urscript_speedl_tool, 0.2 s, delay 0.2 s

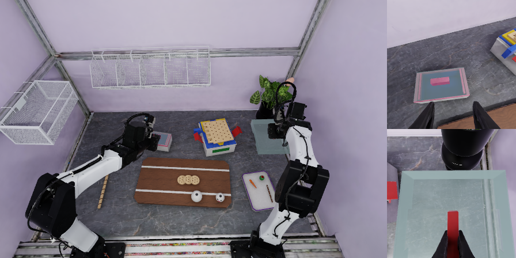R 366 716 574, 2 81 59, 100 -3 0, 12. L -187 717 552, 23 57 79, 95 3 -30, 46. Camera 881, -1 77 64, 100 1 0

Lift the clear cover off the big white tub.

speedl(in_tool([-0.046, 0.000, 0.062, 0.01, 0.01, -0.01]), a=5) # right
rq_move(255) # right
speedl(in_tool([0.000, 0.000, 0.000, 0.00, 0.00, 0.00]), a=5) # left
rq_move(126) # left
